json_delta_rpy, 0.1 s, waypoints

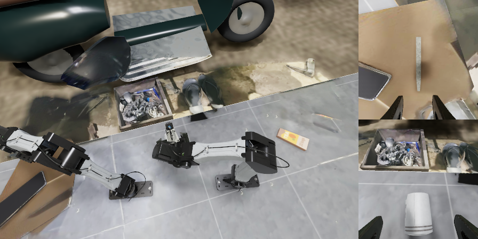R 198 44 132, 79 14 -60, 21 -98 4, 92. L 184 666 101, 12 26 -96, 91 -41 0, 38. Camera -165 27 973, 48 -3 -88, -8 -100 -1

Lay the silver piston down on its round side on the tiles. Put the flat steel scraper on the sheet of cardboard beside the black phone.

{"right": {"position": {"x": 2.2, "y": 2.1, "z": 8.2}, "rotation": {"roll": 1.9, "pitch": -0.3, "yaw": -0.5}, "grip": 1.00}, "left": {"position": {"x": 2.8, "y": 5.1, "z": 14.7}, "rotation": {"roll": 2.0, "pitch": -0.9, "yaw": 0.0}, "grip": 0.42}}
